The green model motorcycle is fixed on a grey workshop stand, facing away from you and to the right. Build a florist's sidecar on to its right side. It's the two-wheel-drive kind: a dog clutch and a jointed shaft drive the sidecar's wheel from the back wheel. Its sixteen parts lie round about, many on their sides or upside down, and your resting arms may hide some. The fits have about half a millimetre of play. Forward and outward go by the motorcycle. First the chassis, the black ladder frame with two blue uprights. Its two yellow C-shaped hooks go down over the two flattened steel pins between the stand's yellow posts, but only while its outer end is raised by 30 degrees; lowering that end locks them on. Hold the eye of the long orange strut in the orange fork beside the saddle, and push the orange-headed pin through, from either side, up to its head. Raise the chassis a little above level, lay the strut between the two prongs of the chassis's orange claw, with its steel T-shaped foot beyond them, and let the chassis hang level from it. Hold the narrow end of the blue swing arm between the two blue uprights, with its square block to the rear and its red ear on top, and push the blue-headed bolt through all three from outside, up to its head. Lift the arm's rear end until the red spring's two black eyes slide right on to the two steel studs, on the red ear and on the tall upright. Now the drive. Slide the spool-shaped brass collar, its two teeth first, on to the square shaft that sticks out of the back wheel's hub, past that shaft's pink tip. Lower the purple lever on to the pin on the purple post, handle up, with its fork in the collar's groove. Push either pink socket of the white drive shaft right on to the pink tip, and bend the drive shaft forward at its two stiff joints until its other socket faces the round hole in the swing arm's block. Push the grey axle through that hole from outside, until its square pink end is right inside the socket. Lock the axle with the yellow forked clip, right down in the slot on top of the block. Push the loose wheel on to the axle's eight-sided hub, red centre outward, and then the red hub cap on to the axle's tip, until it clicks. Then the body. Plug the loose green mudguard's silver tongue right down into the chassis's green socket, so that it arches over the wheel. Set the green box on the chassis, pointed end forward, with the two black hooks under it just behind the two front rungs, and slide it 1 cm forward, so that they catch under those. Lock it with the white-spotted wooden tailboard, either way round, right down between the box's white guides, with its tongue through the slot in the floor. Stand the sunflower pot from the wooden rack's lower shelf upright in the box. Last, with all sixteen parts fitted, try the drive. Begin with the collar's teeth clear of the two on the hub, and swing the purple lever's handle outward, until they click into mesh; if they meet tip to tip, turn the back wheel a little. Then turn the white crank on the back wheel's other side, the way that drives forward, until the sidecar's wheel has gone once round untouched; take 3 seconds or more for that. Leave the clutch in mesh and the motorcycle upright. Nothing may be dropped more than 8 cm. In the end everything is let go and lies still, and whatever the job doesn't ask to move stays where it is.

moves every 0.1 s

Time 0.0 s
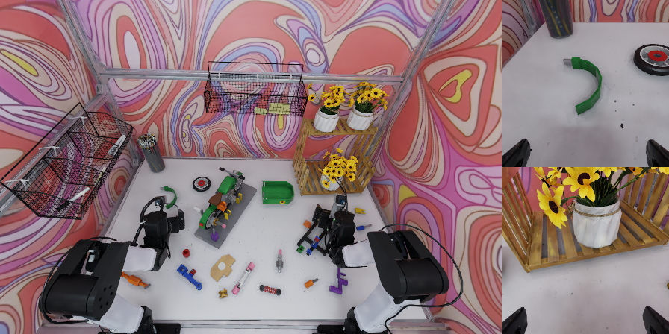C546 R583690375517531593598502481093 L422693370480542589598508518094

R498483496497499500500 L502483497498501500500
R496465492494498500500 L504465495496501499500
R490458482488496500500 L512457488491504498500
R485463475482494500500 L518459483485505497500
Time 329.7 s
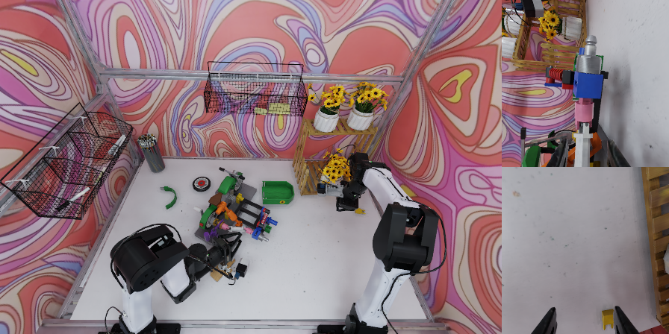C546 R592687375495598517525485596045 L495691343572516567499598479031

R540515503485498483500 L501496501
R541517504485498483500 L500496501
R539518502484498483500 L500496501
R537518501484498484500 L501496501
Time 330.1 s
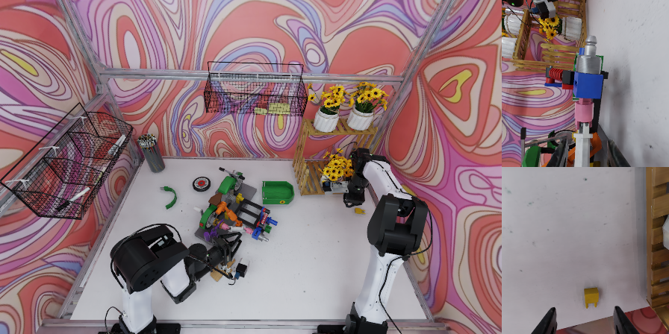C546 R604690381511599509523488597045 L495691343572516567499598479031

R527515496486498488500 L500496501
R522516492487498491500 L500496501
R518516491489498493500 L500496501
R517517494490499494500 L500497501
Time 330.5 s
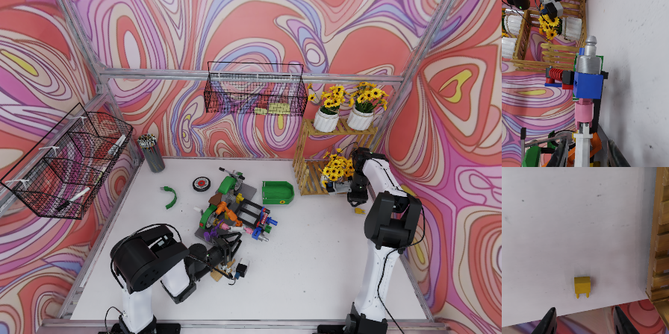C546 R611692383518598504521492597045 L495691343572516567499598479031

R515518494490499495500 L500496501
R512517494491499495500 L500496501
R510515493491499496500 L501497500
R509514493492499497500 L501497500
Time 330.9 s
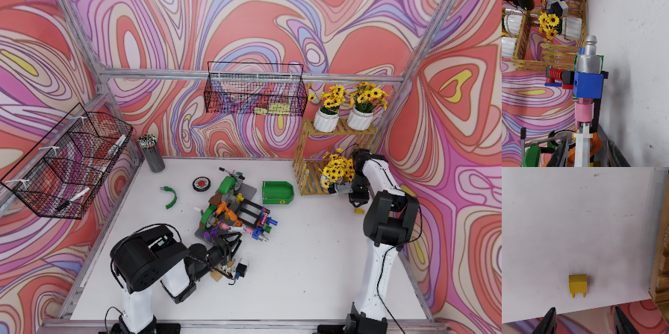C546 R614695384522598502521493598045 L495691343572516567499598479031

R509514494492499497500 L501497500
R509515493492499497500 L501497500
R508514493492499497500 L501496500
R505513492492499498500 L501496500
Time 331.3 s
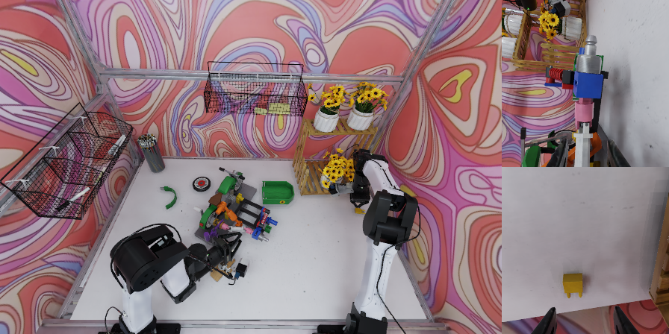C546 R617696385523597501520494598045 L495691343572516567499598479031

R503511492493499498500 L501496501
R502510491493499499500 L501496500
R502510490493499499500 L501496501
R501510490493500499500 L500496501
